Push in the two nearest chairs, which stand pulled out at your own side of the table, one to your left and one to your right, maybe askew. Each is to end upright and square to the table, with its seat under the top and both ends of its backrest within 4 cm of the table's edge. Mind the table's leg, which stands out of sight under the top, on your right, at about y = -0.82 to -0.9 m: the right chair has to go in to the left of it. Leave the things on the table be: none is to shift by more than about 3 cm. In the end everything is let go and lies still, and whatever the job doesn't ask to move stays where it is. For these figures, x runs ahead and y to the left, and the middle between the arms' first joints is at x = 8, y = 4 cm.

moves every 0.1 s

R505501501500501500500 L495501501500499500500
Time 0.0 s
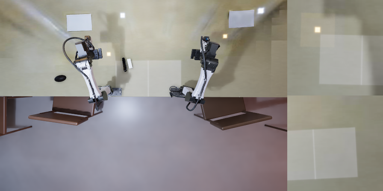C591 R593793321502589546600500497092 L413791321499588547600499504092

R510501502500502500500 L490502502500497500500
R522503504499505500500 L477505504500494500500
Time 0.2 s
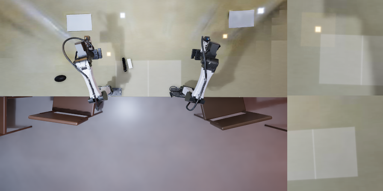C591 R594793321503589545600500495092 L411791321498588547600499506092

R534505506499508500500 L466508506500491500500
R547505505499510499495 L453511505499489500500
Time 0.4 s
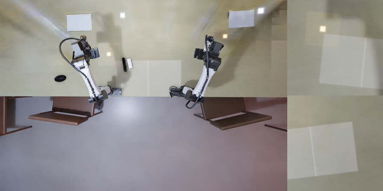C591 R601796322505591542599500488091 L404793321494589546599499513092

R554503505500511499495 L447512503499488500500
R561501501501511498495 L441514498500488500494
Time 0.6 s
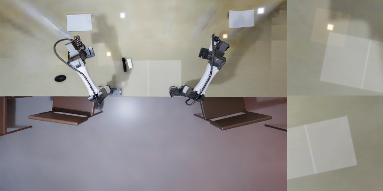C591 R608798321508592539598500481088 L397794322491589545598500521092

R564500498502511498500 L438515494500488499494
R566501491502511498500 L437516488500488499494
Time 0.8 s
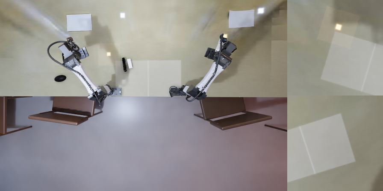C591 R622800320513592536595499470086 L383798319485589543595500533086

R567502487502511498500 L437516484501488499500
R567503481502511498494 L438516477501488499500
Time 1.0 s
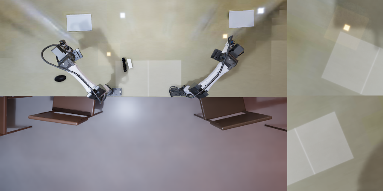C591 R634802316516593534592499461085 L371800315481589541591500542084

R567504476502511498494 L438516472501488499500
R566504468502511498495 L440517466501488499495
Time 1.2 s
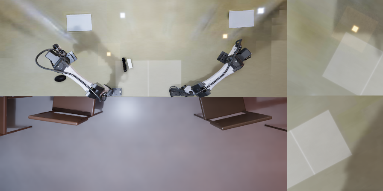C591 R645805311518593531588498453080 L360803310477589539586500551083

R565505464502511498500 L441518462501488499495
R562506457502511498500 L445519455501488500494
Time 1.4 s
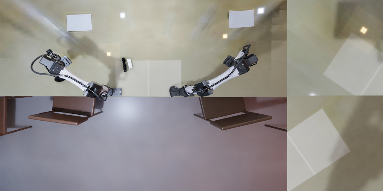C591 R656807303520594528583499444079 L350806302473589536581500559079

R560508453502511498500 L447519451502488500500
R557509446502511498500 L451519445502488500500
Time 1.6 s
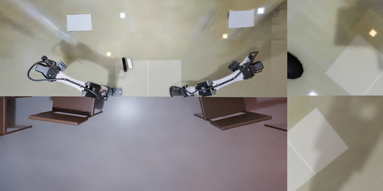C591 R666810294522594525578499437079 L341809292470589533574500567077

R554509441502511498500 L454519442502488500500
R549510435501511498500 L459521436502488499500
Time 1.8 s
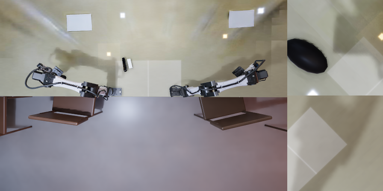C591 R675813283523595523571499430079 L333813281466589530567500574077

R545511432501511497500 L463521433502488500500
R539512427502511497500 L469521428502488500500
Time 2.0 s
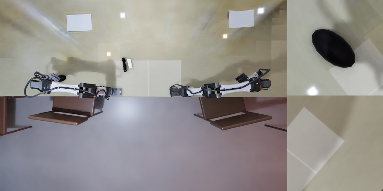C591 R682817270524595520565499424079 L327816268464589527559500581077

R535513423502511497500 L474521426502488501500
R528513418502511497500 L480522423502488501500
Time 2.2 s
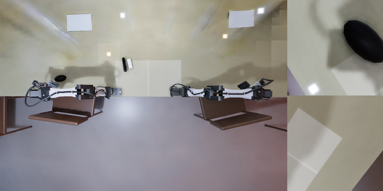C591 R686820255525595517557500418079 L323819254461589523551500586077

R523514416501511497500 L485523421502488501500
R515515415501511497500 L492523420502488501500
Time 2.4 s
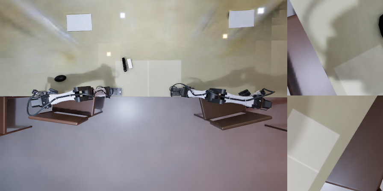C591 R689824240526595515549500413079 L321823239458589519542500591077

R510516414501511496500 L497523419502488501500
R502516416501510496500 L505522422502488502500
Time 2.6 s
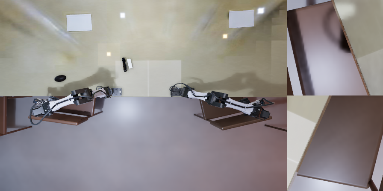C591 R689828225527595513541501409079 L321827224456589515533500595077

R497516418501509496500 L509521425502489502500
R493514426501508496500 L513519434502491502500
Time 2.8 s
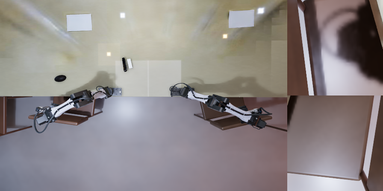C591 R687832210527596511533501406079 L324830211455589511524501597077

R491513432501507496500 L514518440502492502500
R492509445501505496500 L514515452502494502500
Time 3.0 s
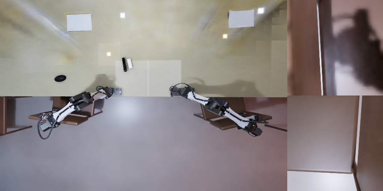C591 R684835199527596510527502404079 L327833200454588508517501599077

R493507454500504495500 L513514460502495502500
R497503469500502495500 L509510473502498502500
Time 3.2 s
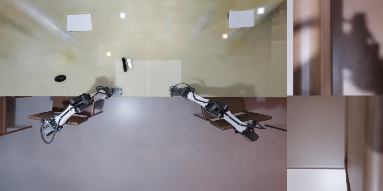C591 R682837192528596508524502403079 L330835194454588505513501599077

R500500479500501495500 L506508483502500502500
R504499489501499496500 L502505492502501502500
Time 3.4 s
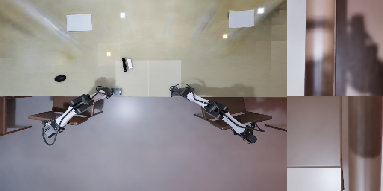C591 R681838189528596508522501403079 L331836191454588505511500599077

R507498494501498496500 L499503497502502503500
R508497496500498496500 L498502500502502502500
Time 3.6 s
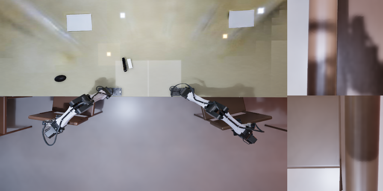C591 R681838188529595508523501403079 L331836191453588505512501599077

R507496497500498496500 L499502500502502502500
R507496497500499496500 L499502500502502502500
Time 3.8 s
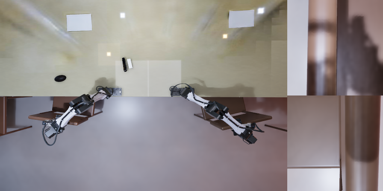C591 R681838188529595508523501403079 L331836191453588505512500599077

R507496497500499496500 L499502500502502502500
R506496497500499497500 L499502500
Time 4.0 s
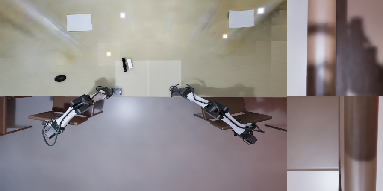C591 R682838188530595508523501403079 L331836191452588506512500599077

R504497498 L499502500
R502499499
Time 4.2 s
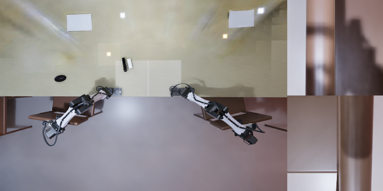C591 R683837188532594508524501403079 L331836191452587507513499599077

R500501500
hold
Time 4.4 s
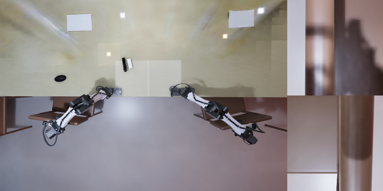C591 R683837188532594509524501403079 L331836191451587508514499599077

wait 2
R500500497 L500500498
R501500494 L500500495
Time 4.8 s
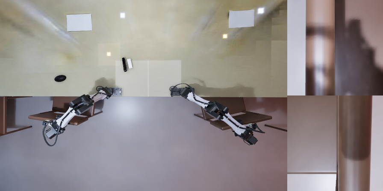C591 R683837187532594508524500403079 L331837190451587508514499599077

R504507490 L496506493
R507515488 L491511491500499500500
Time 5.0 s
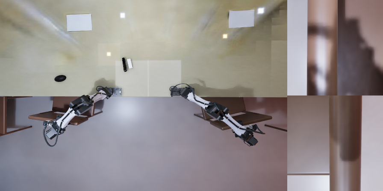C591 R684838185532594508524500403079 L331839189452587508513498599077

R510525491 L485517492
R511531494 L482520493
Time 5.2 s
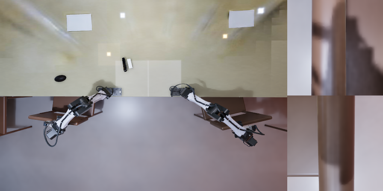C591 R686842183532594508524501403079 L329843188452587508513498599077

R513534498 L479522497
R512536503 L478525502
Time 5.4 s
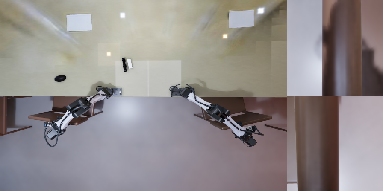C591 R689847181534594507524498403079 L326847186451587507513499599077

R509539509502499502500 L479526505
R506542512503500504500 L481527509
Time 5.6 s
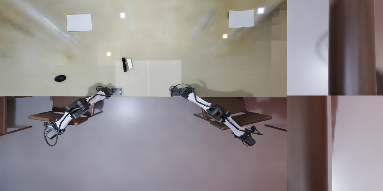C591 R691852180535594506524498403079 L322852185450586507513500599077

R505535514504500504478 L486522509500499498481
R503527513503500504478 L490517507500498497481
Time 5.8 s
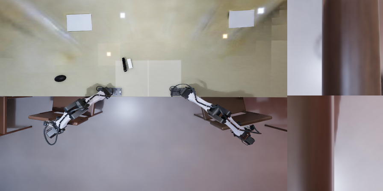C591 R692857181534594507524499403063 L321856186450586508513499599063

R501517511502500503489 L494509505500498498491
R500512509 L495504504
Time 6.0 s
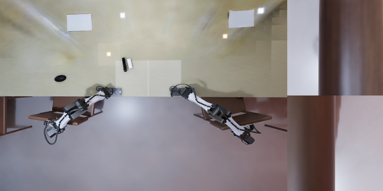C591 R692858181534594508525499403058 L320857186451587508513499599058

R499510509502501503500 L497501504
R498510509502501503500 L497501505
